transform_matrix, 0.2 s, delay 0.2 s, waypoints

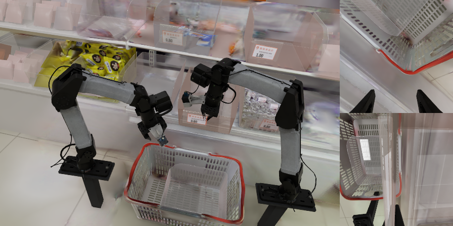R 189 -64 485, 8 9 -99, 99 -11 7, 3. L 159 140 381, 24 -18 -95, -57 77 -29, 59. Camera -555 11 1118, 76 8 -64, 14 -99 4
right matrix: 0.104 0.991 0.080 0.189 0.990 -0.111 0.091 -0.064 0.099 0.069 -0.993 0.485; gripper: 0.003
left matrix: -0.787 -0.569 0.237 0.159 -0.612 0.770 -0.183 0.140 -0.078 -0.289 -0.954 0.381; gripper: 0.059

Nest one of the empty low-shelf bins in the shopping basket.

right matrix: 0.096 0.984 0.151 0.198 0.988 -0.113 0.108 -0.063 0.124 0.139 -0.983 0.497; gripper: 0.000
left matrix: -0.596 -0.734 0.325 0.187 -0.799 0.580 -0.158 0.176 -0.073 -0.354 -0.932 0.449; gripper: 0.060
